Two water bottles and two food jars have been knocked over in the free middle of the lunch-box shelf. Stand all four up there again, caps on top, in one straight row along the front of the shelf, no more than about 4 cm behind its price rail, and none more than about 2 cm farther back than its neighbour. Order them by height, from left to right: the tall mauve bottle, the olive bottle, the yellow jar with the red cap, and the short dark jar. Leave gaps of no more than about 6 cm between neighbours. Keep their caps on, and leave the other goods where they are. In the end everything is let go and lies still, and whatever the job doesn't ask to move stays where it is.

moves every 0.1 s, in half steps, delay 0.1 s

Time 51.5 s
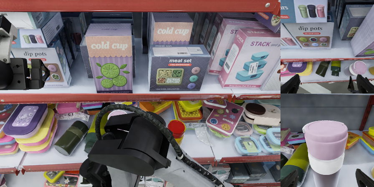C543 R479642343504515599600499496093 L429569339500557582600499501093

R502446481490484510500 L509564517495510496500
R504458485492490507500 L508566519495510496500
R514462485494494505500 L508582519492510494500
R510472487495496504500 L508566516494508495500
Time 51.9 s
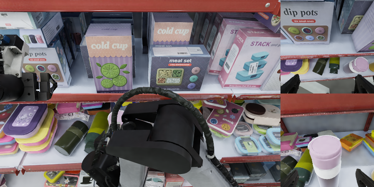C543 R481632341497518598600506502093 L430580341504561579600496498093

R520470497495502506500 L510566513494508495500
R528470506494506508500 L510566513495510494500
R539468512494510508500 L513574510495510494500
R556474522492514511500 L514584508493510492500
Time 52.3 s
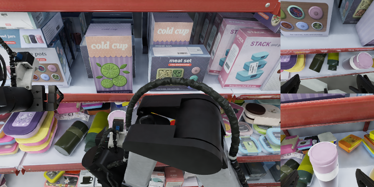C543 R483625341498519598599510500093 L430593342508566575600492496093

R573488530487518510500 L515586507493510492500
R575502530484518508500 L514574508495510494500
R580508523482516507500 L514566508496510495500
R585510517481514505500 L514562508496510495500
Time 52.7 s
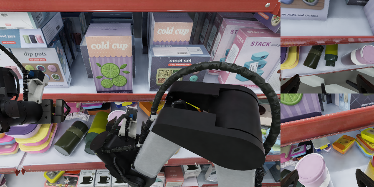C543 R492620346506522597598517490093 L432607342513571569599488495093

R595512514479514504500 L515566504496510495500
R568512509482510504500 L515548504498508496500
R568510504482510504500 L514548501498508496500
R573510500479508501500 L516548502498508496500
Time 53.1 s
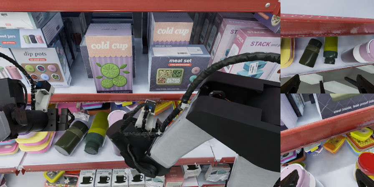C543 R505619349513529595596519480093 L433617342516573566599485493093

R590506498476512502500 L518562499495510494500
R571506499482510501500 L517550498495508494500
R569510492482508501500 L517546498496508495500
R575516487477506500500 L516546499498508496500
